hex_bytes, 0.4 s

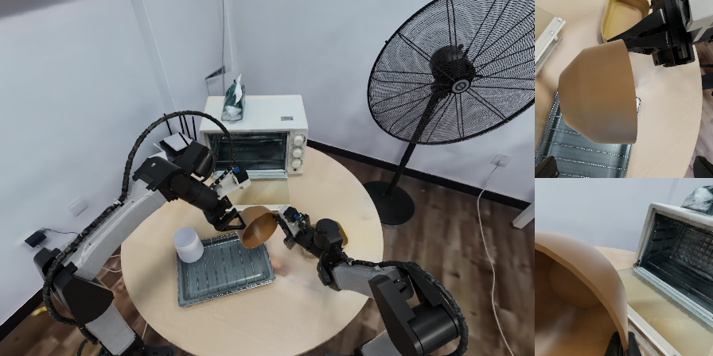R 22 663 475, -73 6 68, 65 -22 72, 5. L -94 575 420, 58 81 12, 47 -21 -86, 92. Camera 873, -1 72 70, 100 1 0

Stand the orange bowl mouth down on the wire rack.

7FF7FE8077F77F2803FFF7FC7FF7FE7EC8097FB000
